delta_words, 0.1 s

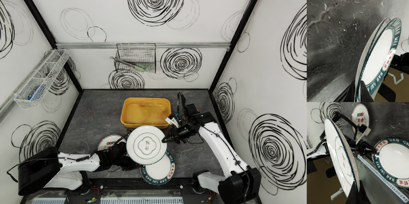R 59 640 293, -81 57 -14, 57 82 9, 3. L -68 837 234, 77 63 -2, 63 -77 4, 7. Camera 883, 0 76 65, 100 -1 0

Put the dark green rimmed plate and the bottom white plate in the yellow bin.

R right 0 tipaway 0 close 3 L right 8 up 12 away 4 tipaway 1 tipright 3 close 7
